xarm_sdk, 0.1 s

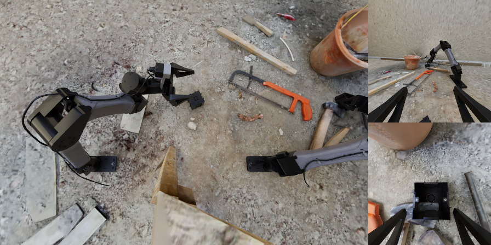R 273 -805 60, 48 -2 -88, -26 -96 -12, 92. L 283 -31 244, -4 -98 21, -100 4 2, 92. Camera 48 -10 714, 20 0 -98, 0 -100 0
right.set_servo_cartesian([273.2, -804.7, 59.7, -172.2, -27.7, -18.9])
right.set_gripper_position(846)
left.set_servo_cartesian([283.4, -31.5, 244.2, 4.3, -78.0, 83.3])
left.set_gripper_position(847)

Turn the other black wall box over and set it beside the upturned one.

right.set_servo_cartesian([291.2, -812.4, 44.3, -173.6, -29.3, -18.7])
right.set_gripper_position(850)
left.set_gripper_position(850)
